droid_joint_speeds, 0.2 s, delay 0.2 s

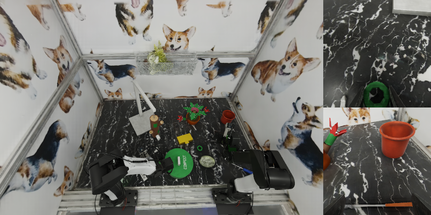R joints -5 84 17 40 8 6, 353 -351 68, 87 -19 -46, -23 -97 -3, 95. L joints -65 91 39 -44 -45 -100, 194 172 36, 60 38 -71, 54 -84 1, 36. Camera -129 70 893, 66 -1 -75, -2 -100 -1

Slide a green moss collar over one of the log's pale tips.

[0.00, 0.00, 0.00, 0.00, 0.00, 0.00, 0.00, 0.02, -0.42, 0.31, -0.20, -0.29, -0.11, 0.70]
